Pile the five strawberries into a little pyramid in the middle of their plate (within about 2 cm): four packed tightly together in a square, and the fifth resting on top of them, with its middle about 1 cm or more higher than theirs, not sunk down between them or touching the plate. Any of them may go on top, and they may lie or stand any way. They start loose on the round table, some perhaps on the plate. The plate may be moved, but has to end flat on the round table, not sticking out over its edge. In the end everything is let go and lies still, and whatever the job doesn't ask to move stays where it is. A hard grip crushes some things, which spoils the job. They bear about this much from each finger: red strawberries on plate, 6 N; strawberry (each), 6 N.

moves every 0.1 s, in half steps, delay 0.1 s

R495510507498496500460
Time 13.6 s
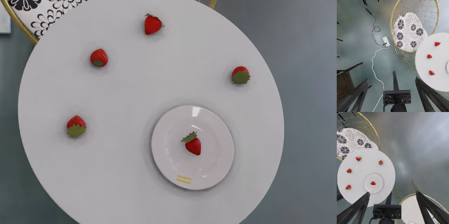C566 R604598298511585551597503475092 L438600343515588546595500470092

R489518513498490498460
R471544529494478497471
R452566543489466493488
R426594544483452490495
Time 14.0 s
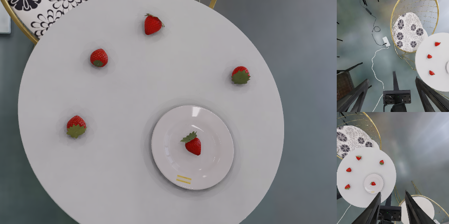C566 R601603301508586551598503481043 L438600343515588546595500470092

R414612543481442488500
R404624526478438486500
R401626512478436484500
R400626490478436482500
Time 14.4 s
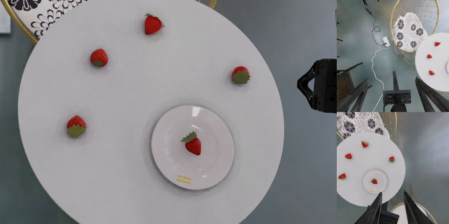C566 R588619308498590544600499507041 L438600343515588546595500470092

R401626478478436482500
R409628461476438480500
R414628451476438480500
R436616448476446482500
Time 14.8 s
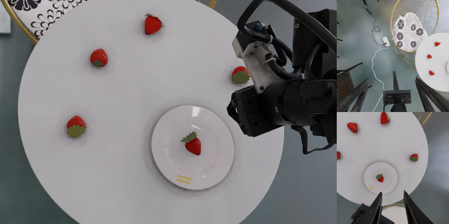C566 R568644304491595529589495545041 L438600343515588546595500470092

R453604453476454484500
R477576470481472488500
R490554485485484492500
R498528498493492495500
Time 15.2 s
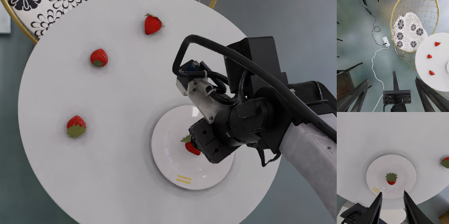C566 R560660297493599514578497563041 L438600343515588546595500470092

R498514500498492496500
R498506498498494496500
R498504498500494498500
R498504498500494498500
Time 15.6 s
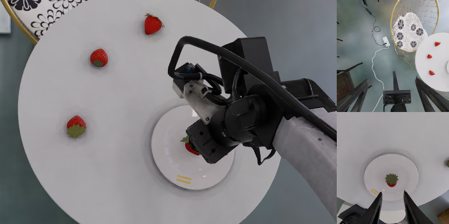C566 R560662297494599512577497563041 L438600343515588546595500470092

R498504498500494498500
R498504498
hold
hold
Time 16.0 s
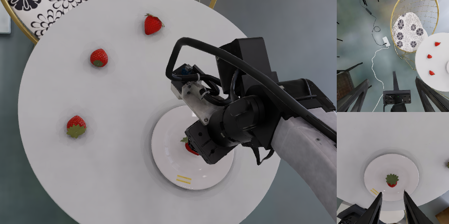C566 R560663296494599512576497565041 L438600343515588546595500470092

hold
hold
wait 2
R500512502496500498500
R498526504492498499500
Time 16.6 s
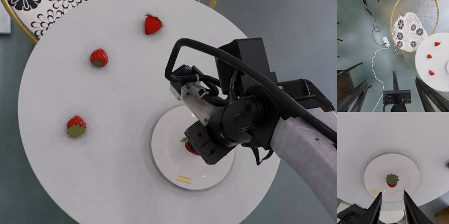C566 R560663296495599511575497566041 L438600343515588546595500470092

R498540502488498497500
R498544502487498495500
R500538500488500497495
R500532498490500497495
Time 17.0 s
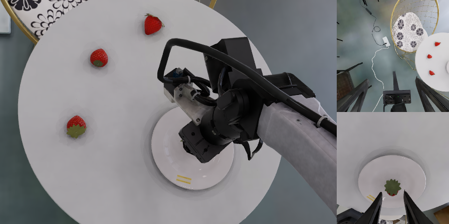C566 R559670297497600504575500566040 L438600343515588546595500470092

R500520498494500499495
R500514500
R500506500498500500495
R502502498498500500495
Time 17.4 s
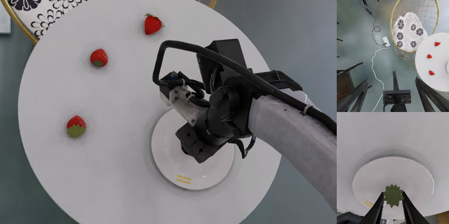C566 R559674296497600501575501567034 L438600343515588546595500470092

R502500500498500500495
R500500500498500500495
R500500500498502500495
R500498500500502500495
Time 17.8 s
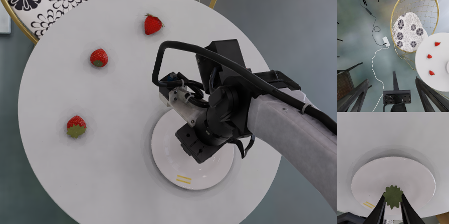C566 R559674296498600500574502567026 L438600343515588546595500470092

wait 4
R498490504504502502500
R499482508506500501500
R510478497506498501500
R519474488508496501500
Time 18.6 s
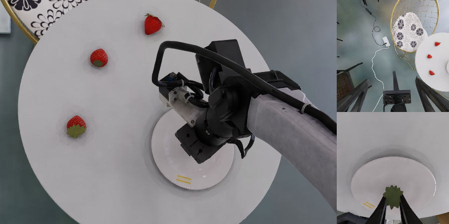C566 R559674296498600500574502567022 L438600343515588546595500470092

R524482481506494501500
R528498477500494500500
R522510482496494498500
R513514489496494498500
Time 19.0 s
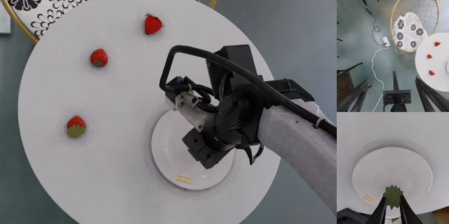C566 R562672294497600502573501568022 L438600343515588546595500470092

R507510493
R507508493
R507508493
R508508495
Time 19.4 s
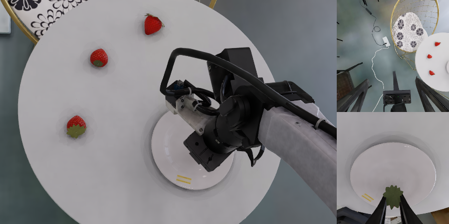C566 R562673293497600501572501570022 L438600343515588546595500470092

R508508495
R508506495
R506506495
R504504498
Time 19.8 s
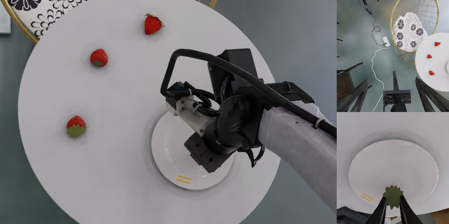C566 R563673293498600500572502570022 L438600343515588546595500470092

hold
hold
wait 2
R500500500500502500508
R500500500500502500508
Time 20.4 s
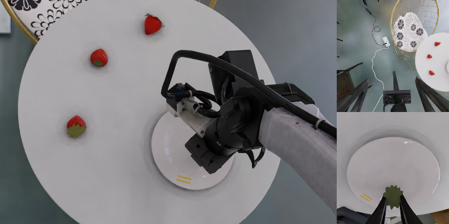C566 R563674292498600500571502570023 L438600343515588546595500470092

hold
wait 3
R500488504504502502500
R499476506508500503500
R499466508512500503500
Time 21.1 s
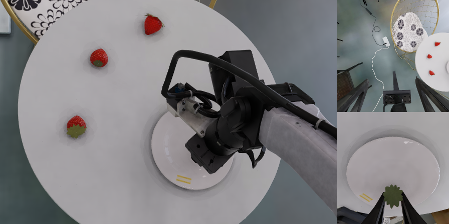C566 R563674292498600500572502570029 L438600343515588546595500470092

R497456508517500504500
R497450506519500504500
R498446502519500504500
R490438515519508506500
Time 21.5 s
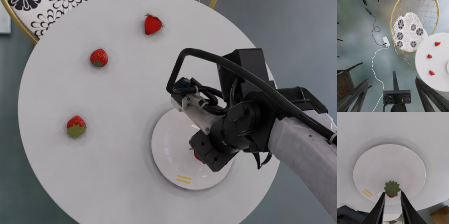C566 R563669294496600507572498570029 L438600343515588546595500470092

R479432530519516508500
R451420569515534512515
R424406604518550516515
R396420623512562521507
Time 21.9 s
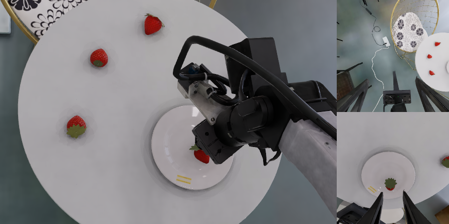C566 R560659300494599515578495562040 L438600343515588546595500470092

R388442618502570522500
R379466609496576523500
R370480606496580523500
R363502593494580521500
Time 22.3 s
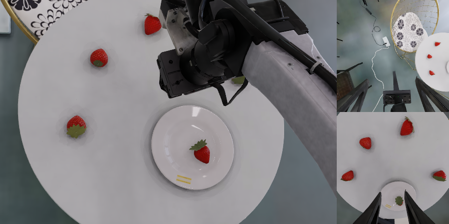C566 R543652320491598518594502535044 L438600343515588546595500470092

R358518585492580519500
R378536561492570515500
R398546545491560511500
R440536524493542507500
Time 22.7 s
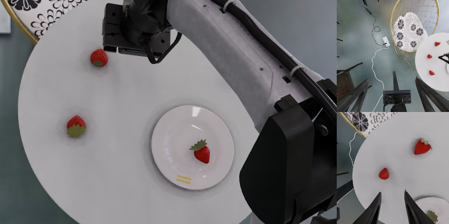C566 R523659333491598515600509501044 L438600343515588546595500470092

R465526514494526503500
R481504506498512502500
R481490506502506504500
R483484506
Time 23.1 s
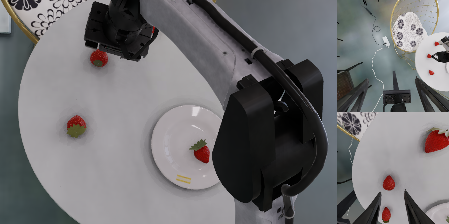C566 R519666335493599512599509487044 L438600343515588546595500470092

R482484504
R482484504
R482484504
R484486504
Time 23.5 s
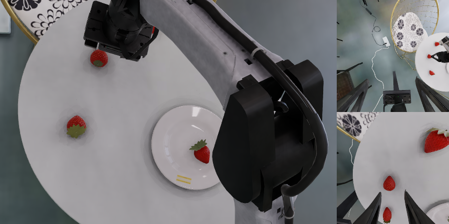C566 R519665335492599512599509486044 L438600343515588546595500470092

R488490499
R494496499
hold
hold
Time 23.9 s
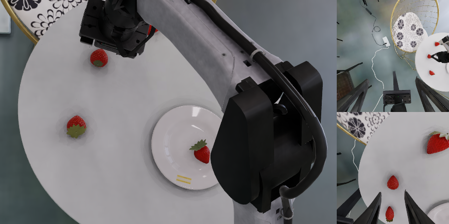C566 R517664336491599514598511486044 L438600343515588546595500470092

hold
R496512498498500498500
R496524496
R494540497494500497500
R497552494491500495500
R500552496491500495495
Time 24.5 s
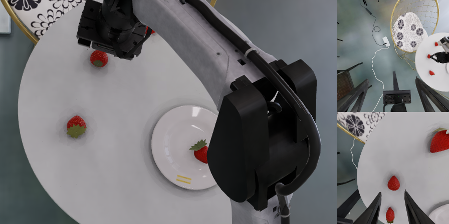C566 R516667335492599512599509486044 L438600343515588546595500470092

R500542498494500497495
R498526502498500498495
R498518504
R496512504500500500495
